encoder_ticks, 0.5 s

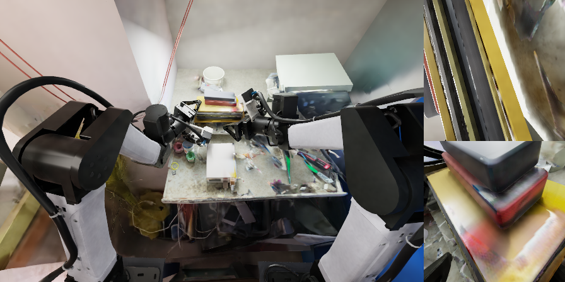R joints 7 116 58 21 -40 -15, 464 -65 22, 53 71 -45, 74 -66 -17, 92. L joints -11 123 50 64 22 106, 499 68 47, 83 -54 -16, -1 27 -96, 51. Camera 57 2 516, 55 2 -84, 2 -100 -1
2122,3368,2710,2286,1595,1880,92,1920,3452,2614,2772,2298,3257,51

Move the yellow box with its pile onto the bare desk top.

2120,3326,2650,2302,1724,1825,92,1922,3461,2611,2770,2294,3245,49
